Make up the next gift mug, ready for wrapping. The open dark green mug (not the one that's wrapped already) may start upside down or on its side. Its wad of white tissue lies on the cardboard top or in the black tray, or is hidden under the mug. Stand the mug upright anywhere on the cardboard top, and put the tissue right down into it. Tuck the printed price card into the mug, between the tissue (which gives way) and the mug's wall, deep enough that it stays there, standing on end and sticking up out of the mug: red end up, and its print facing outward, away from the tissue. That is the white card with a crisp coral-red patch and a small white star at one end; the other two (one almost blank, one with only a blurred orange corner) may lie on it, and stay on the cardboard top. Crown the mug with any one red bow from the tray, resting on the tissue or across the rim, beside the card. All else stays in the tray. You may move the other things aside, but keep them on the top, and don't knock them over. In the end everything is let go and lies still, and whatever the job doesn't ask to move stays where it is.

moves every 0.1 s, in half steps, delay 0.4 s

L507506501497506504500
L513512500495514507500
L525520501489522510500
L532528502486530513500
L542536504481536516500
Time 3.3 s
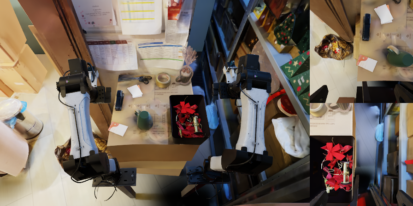C556 R572656361500589546600499502095 L434658356499590543600500504095

L547542502477540518500
L551544500477542518500
L549546496476542518500
L549546496476542518500
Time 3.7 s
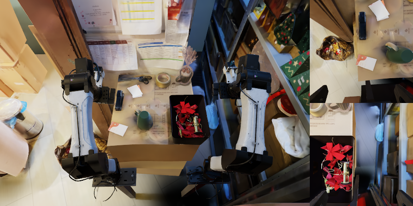C556 R572656361500589546600499502095 L438659357500592540600504492095

L549544496476542518500
L549546496476544518500
L548544494476544520500
L548542493476544520500
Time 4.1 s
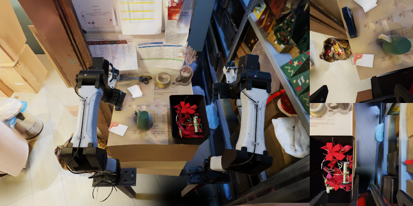C556 R572656361500589546600499502095 L448665359500595532595510469095

L548542493475544521500
L546540494475544521500
L545536496476544520500
L546530498478544519500
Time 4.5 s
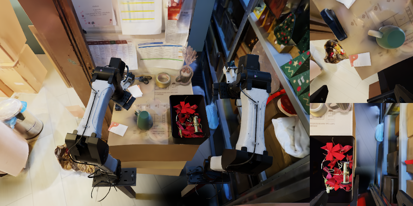C556 R572656361500589546600499502095 L457672360499598522584513447095

L547528500480544518500
L547532500478544519500
L544534499476542520500
L526524494481530516500
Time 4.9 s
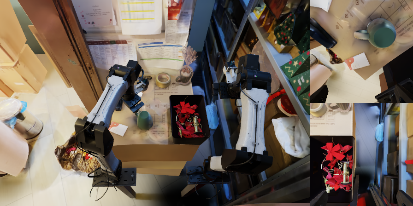C556 R572656361500589546600499502095 L466679361493599511567513427095

L520522490482526513500
L514520489484522512500
L515520490484520512500
L514520491486516511500
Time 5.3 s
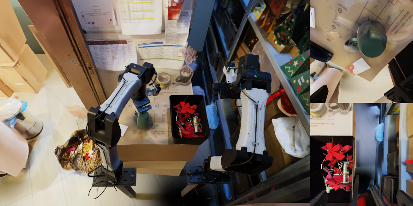C556 R572656361500589546600499502095 L476685363487599505549510413095

L506518488486512509500
L499514489488508508500
L498512487488506508500
L501516488486506509500
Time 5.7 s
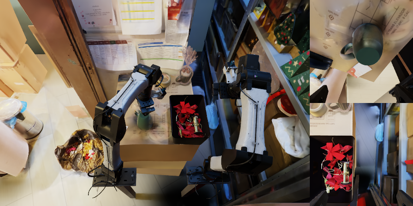C556 R572656361500589546600499502095 L479689364484599501539508408095

L501518488486506509500
L501518488486504509500
L498512487490504507500
L497504488492502506500
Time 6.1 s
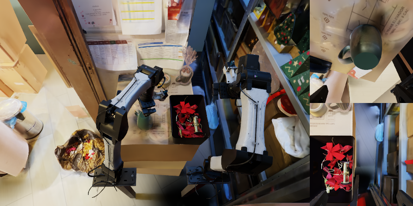C556 R572656361500589546600499502095 L481691364482598499535505407095

L495500489494502505500
L495500489494502505500
L495500489494502505500
L495500489494502505500
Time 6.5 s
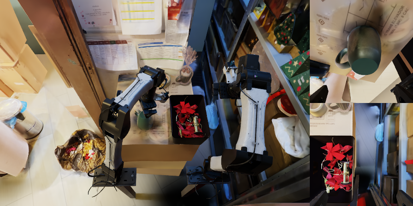C556 R572656361500589546600499502095 L482694364480598496534503406095

L495500489493502503500
L496500491493502503500
L497500493
L498500496
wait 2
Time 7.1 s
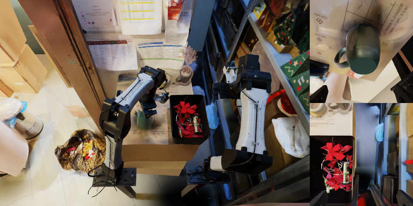C556 R572656361500589546600499502095 L481694363479598495533502406095

hold
hold
L500516500
L498532501499502503500
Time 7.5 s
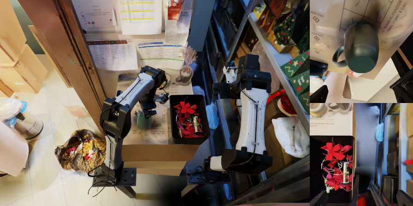C556 R572656361500589546600499502095 L481694362478597493533501405095

L496558500498504505500
L494572501499504507500
L497560504501504506500
L500556509502504508500
L501550511503504510500
L498550505502504513500
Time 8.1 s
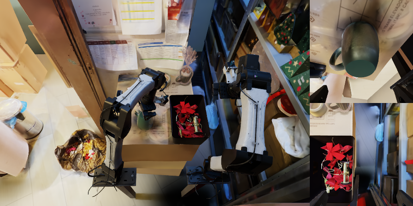C556 R572656361500589546600499502095 L480698361476597491532499405095

L496540502501502511500
L495534503500500513500
L495528503498498514500
L494528501497498517500
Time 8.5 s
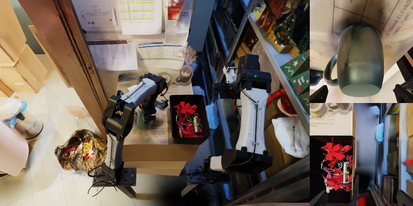C556 R572656361500589546600499502095 L480706362471595491529500404095

L496524502499496516500
L496510502502496513500
L494506501501496515500
L492508497500496518500
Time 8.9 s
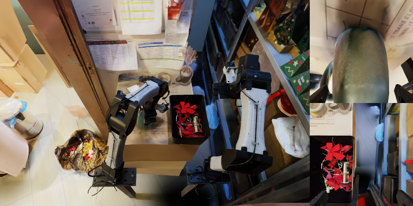C556 R572656361500589546600499502095 L480712362465593489527499404095

L491510495498496519500
L490508494498496514500
L491502495500496509500
L494498496501496506500
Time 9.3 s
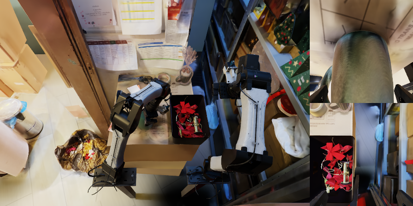C556 R572656361500589546600499502095 L480714362460591489527500404095

L496496495
L496498495
L496498495
L496500495
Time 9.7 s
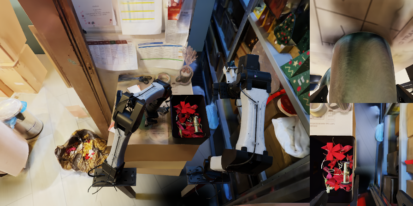C556 R572656361500589546600499502095 L479716362455588487527500404095

L496500497
hold
hold
hold
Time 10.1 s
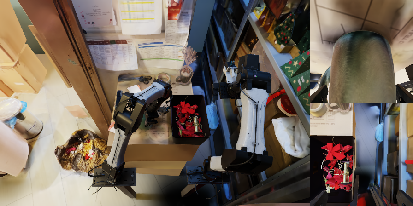C556 R572656361500589546600499502095 L479716362454588487528501404095

hold
L500500500499500498460
L500500500499500498460
L498500501500502500460
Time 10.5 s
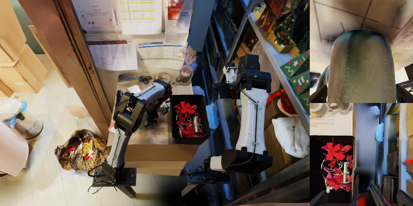C556 R572656361500589546600499502095 L479716362453587487529501404095

L500500500500502500460
L500500500500500500460
hold
hold
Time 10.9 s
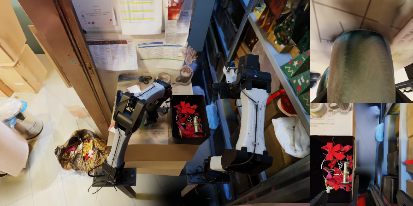C556 R572656361500589546600499502095 L479716362453587487529501404079

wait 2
L495480494497502495490
L489460487495504489490
L485426483498502487490
L482394477500502487490
L484372490513504485490
L489364505524506484490
L491360509534510484490
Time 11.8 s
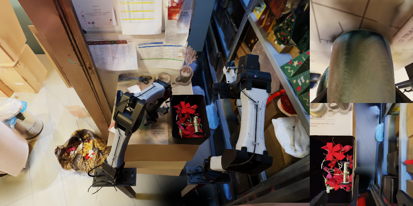C556 R572656361500589546600499502095 L479715361454588486528500404079

L487358506538514486490
L498356505542516482490
L514354511545518474490
L526380523543516464490
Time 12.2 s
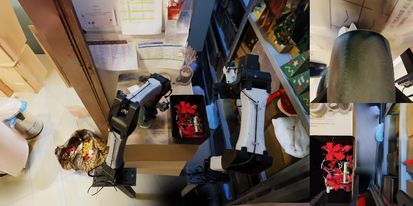C556 R572656361500589546600499502095 L479702362460592493526504403079

L533408531539516457490
L534442539532512447490
L539460550530512439490
L535472559529510435490
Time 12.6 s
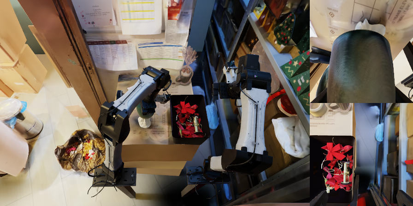C556 R572656361500589546600499502095 L480685363470595511521518404079

L540472565530510432490
L549468570532512429490
L553460574535514425490
L552452577539516424490
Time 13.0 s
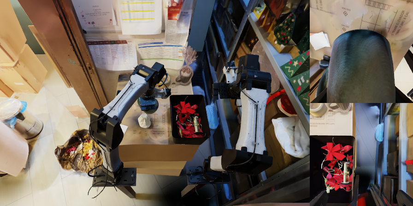C556 R572656361500589546600499502095 L483681366489598519521521404079

L551444578542516422490
L554440580543514419490
L559436585543514419490
L562434588543514419490
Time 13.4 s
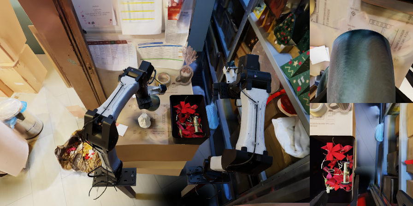C556 R572656361500589546600499502095 L484686372513597521526517405079

L563434590545516418490
L559444587542516420490
L556452584538518422490
L550456580537518425490
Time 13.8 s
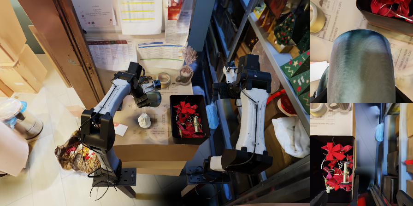C556 R572656361500589546600499502095 L486690379539588525532512406079

L544452574539520424490
L537458567542520426490
L529462561543522428490
L523476549541520443490
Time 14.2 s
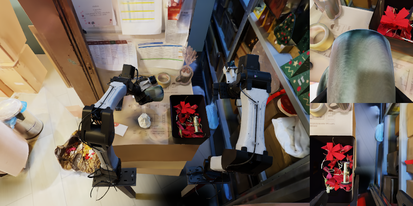C556 R572656361500589546600499502095 L490693387562572529535508406079

L518486538539518457490
L516486528537516467490
L515492522534514473490
L512496516531514476490
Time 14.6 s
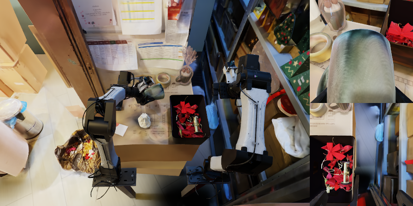C556 R572656361500589546600499502095 L492702395579554531536501407079

L511496513528512480490
L509474514529512482490
L510466515529512482490
L510460517531512481490
